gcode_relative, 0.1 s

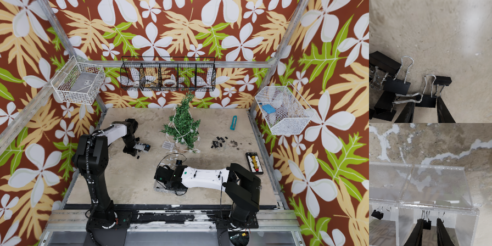R 155 -13 51, 26 6 -96, -8 -99 -8, 18. L 360 258 19, -5 1 -100, -99 15 5, 25. Camera -116 -51 891, 64 0 -77, 0 -100 0

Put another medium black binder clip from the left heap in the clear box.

T1 G91 G1 X0.1 Y-1.6 Z6.4 A0.0 B0.0 C0.0 S17.2
T2 G91 G1 X-0.3 Y0.2 Z3.1 A0.0 B0.0 C0.0 S11.8
